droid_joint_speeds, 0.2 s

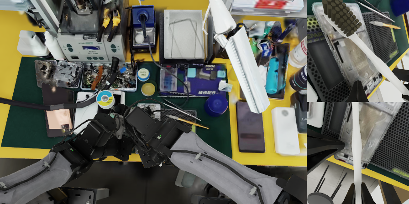R joints 54 89 57 -52 -2 30, 150 -17 68, 0 10 -100, 42 -90 -9, 10. L joints -37 74 15 9 22 -31, 183 41 25, 25 -65 -72, -32 -76 57, 0. Camera 69 -16 815, 29 2 -96, 7 -100 0

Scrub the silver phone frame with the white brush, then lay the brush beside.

[0.01, 0.00, 0.00, -0.01, 0.01, 0.00, 0.95, 0.01, -0.01, 0.00, -0.01, 0.01, 0.01, 1.00]
